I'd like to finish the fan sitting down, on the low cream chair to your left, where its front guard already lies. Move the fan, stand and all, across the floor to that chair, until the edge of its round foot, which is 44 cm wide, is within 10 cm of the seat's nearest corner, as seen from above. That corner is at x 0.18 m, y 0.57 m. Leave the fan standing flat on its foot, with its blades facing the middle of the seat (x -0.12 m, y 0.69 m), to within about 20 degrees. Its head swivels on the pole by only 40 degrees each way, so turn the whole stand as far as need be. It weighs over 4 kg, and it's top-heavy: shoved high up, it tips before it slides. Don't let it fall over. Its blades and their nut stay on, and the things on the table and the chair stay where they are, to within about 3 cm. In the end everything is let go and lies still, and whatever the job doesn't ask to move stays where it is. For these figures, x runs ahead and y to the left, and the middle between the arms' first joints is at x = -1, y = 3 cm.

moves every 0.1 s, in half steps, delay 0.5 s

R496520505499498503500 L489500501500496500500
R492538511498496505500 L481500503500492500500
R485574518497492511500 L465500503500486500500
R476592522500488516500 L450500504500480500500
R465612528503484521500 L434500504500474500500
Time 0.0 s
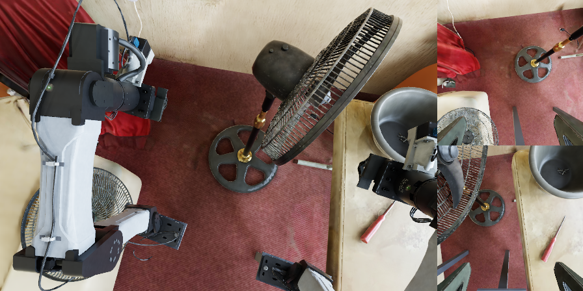C570 R585625277513588545594503467092 L455626325518586547595498468092

R457620535505480522500 L424500503500470500500
R454626537507478526500 L414500497500466500500
R452626538507478526500 L409500493500462500500
R450630538506478528500 L406500487500462500500
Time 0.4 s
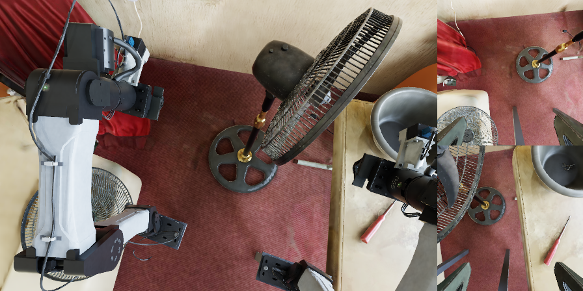C570 R586636280510590543595505468092 L451626326515586548597498474092

R449636539505478529500 L405500481500462500500
R446642530504478532500 L407500476500462500500
R442640523504478532500 L409500470500462500500
R434638513504478532500 L412500464500462500500
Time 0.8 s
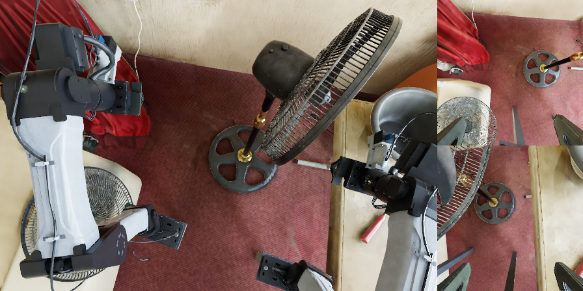C570 R582661287496588547596516477092 L434626325504586551600498497092

R428636505504476532500 L414500460500462500500
R418632492504476532500 L418500454500462500500
R413630483505476534500 L419500451500462500500
R406624474507474533500 L426500447500462500500
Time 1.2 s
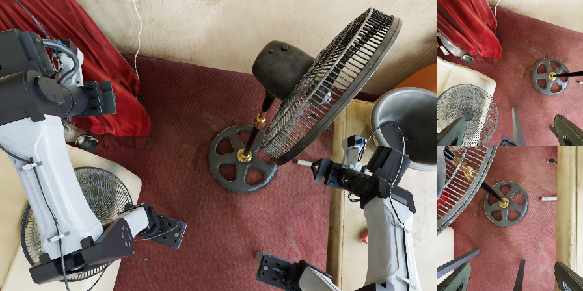C570 R579682293483586548595527485092 L419626322493586550598498518092

R401620470509472534500 L432500446500464500500
R397616483518468533500 L441500450500468500500
R398614497523464533500 L448500451500472500500
R414602531533462527500 L459500459500476500500
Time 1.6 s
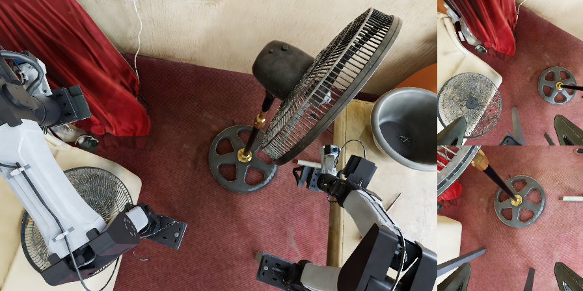C570 R569709295467580549592540497092 L403626313480586547590498542092

R433588564544462522500 L466498464500480500500
R463564611557466512500 L477500474500486500500
R474552624558468507500 L482500480500490500500
R483540628561470503500 L489498488
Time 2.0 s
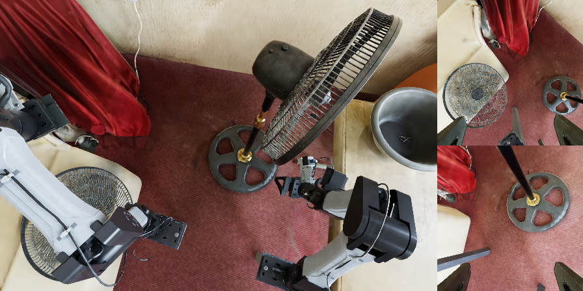C570 R558729295453571552587548513092 L393626305473586543582498557092

R490532628561472499500 L494498494
R493520617557474496500 L498498496
R494510610554476495500
R493500591547480495500
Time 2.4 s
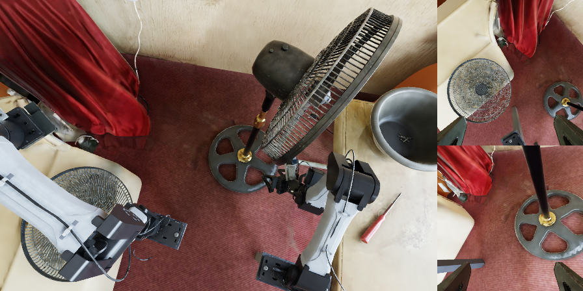C570 R553745310441554561581544540092 L389626301469586540577498564092

R492496573538482495500
R492494548528484496500
R491494534523488496500
R488496516515490499500
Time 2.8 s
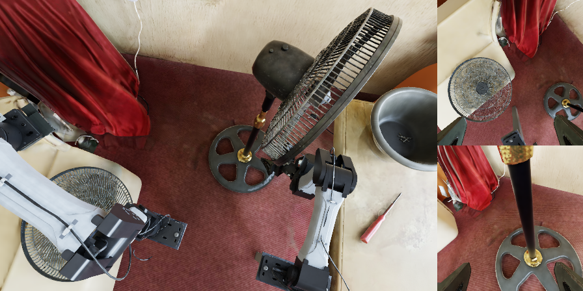C570 R555751333436534569577522560092 L388626300469586540576498565092

R486502503507492501500
R486504496504492503500
R486504496503492501500
R486504496501494502500
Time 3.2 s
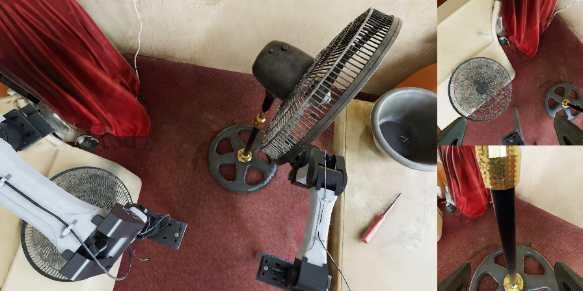C570 R556750345434523571574506567092 L388626300469586539576498565092

R487502498501494502500
R489504497501494502500
R489502497501494502500
R487502498501494502500
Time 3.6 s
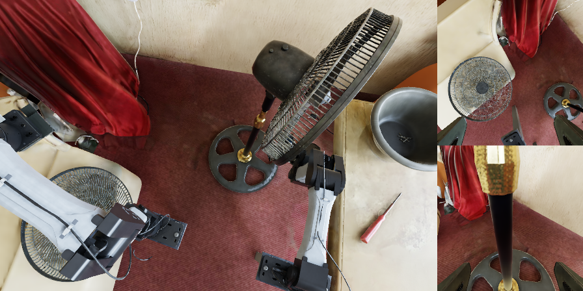C570 R556750346433522571574505567092 L388626300469587539576498565092

R487502498501494502500
R487502498501494502500
R489502497501494502500
R489504497501494502500
R490504499
R492504498
R491504496
R491504496
R491506496
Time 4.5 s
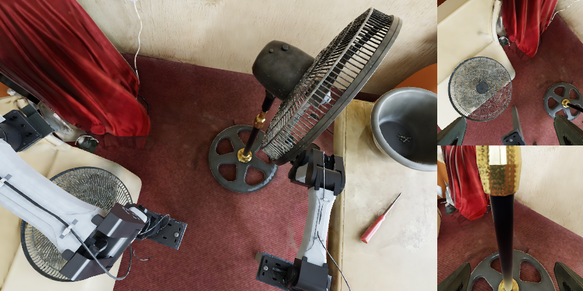C570 R556750346433522571573505568092 L388626300469587539576498565092

R492506498
R492504498
R492504498
R492504498
R492504498
R492504498
R494504497
R495504496
R498502496
R499502498
hold
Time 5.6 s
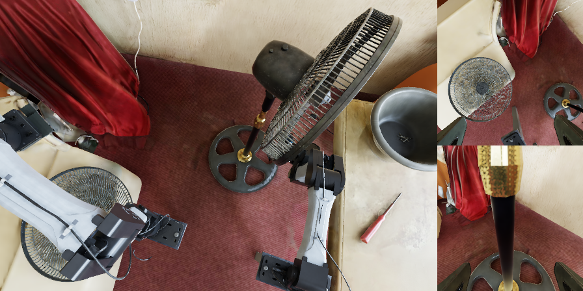C570 R555750346432521570572505569092 L388626300469586540576498565092

R491506509501494502483
R483510519504486503483
R470512528506478506492
R462510530507472508500
